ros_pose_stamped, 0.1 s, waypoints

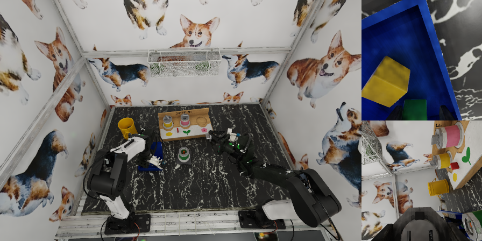R 347 -98 185, 71 69 -13, -17 0 -98, 53. L 287 253 23, 4 12 -99, -93 35 1, 40. Camera -119 58 878, 64 -1 -77, -3 -100 -1
right_pose: {position: {x: 0.3471, y: -0.0980, z: 0.1853}, orientation: {x: -0.673, y: 0.332, z: -0.220, w: 0.623}}
right_gripper: {position: 0.0533}
left_pose: {position: {x: 0.2871, y: 0.2526, z: 0.0230}, orientation: {x: -0.567, y: 0.822, z: 0.038, w: 0.049}}
left_gripper: {position: 0.0404}

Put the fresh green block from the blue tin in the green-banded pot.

right_pose: {position: {x: 0.3477, y: -0.0990, z: 0.1857}, orientation: {x: -0.673, y: 0.332, z: -0.216, w: 0.625}}
right_gripper: {position: 0.0418}
left_pose: {position: {x: 0.2922, y: 0.2516, z: 0.0222}, orientation: {x: -0.566, y: 0.822, z: 0.031, w: 0.055}}
left_gripper: {position: 0.0383}
